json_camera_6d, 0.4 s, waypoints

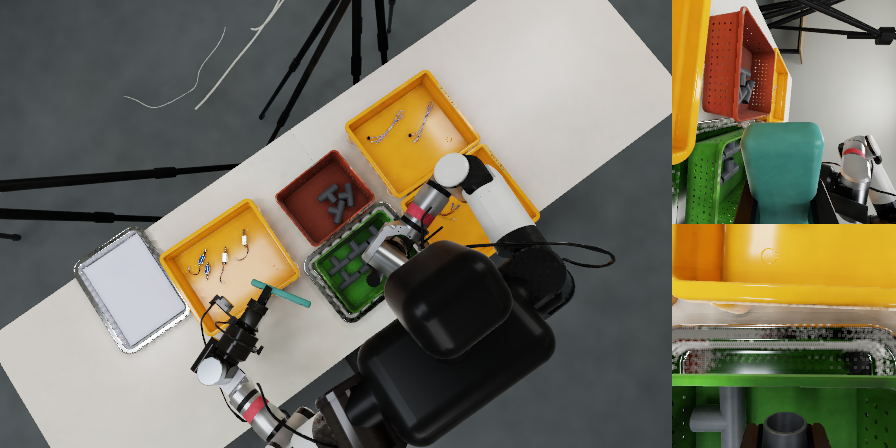R 188 58 1180, 25 -12 96, 63 77 -7, 22. L -190 185 1060, 34 -90 28, 6 -28 -96, 28. Camera 1271, 0 -11 -99
{"right": {"position": [0.188, 0.058, 1.180], "rotation": [0.735, -0.623, -0.268, 0.629, 0.774, -0.072], "gripper": 0.022}, "left": {"position": [-0.190, 0.185, 1.060], "rotation": [-0.940, -0.340, 0.040, 0.060, -0.278, -0.959], "gripper": 0.028}}

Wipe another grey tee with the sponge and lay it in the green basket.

{"right": {"position": [0.192, 0.057, 1.183], "rotation": [0.737, -0.616, -0.279, 0.625, 0.778, -0.065], "gripper": 0.000}, "left": {"position": [-0.192, 0.186, 1.060], "rotation": [-0.940, -0.339, 0.038, 0.061, -0.277, -0.959], "gripper": 0.000}}
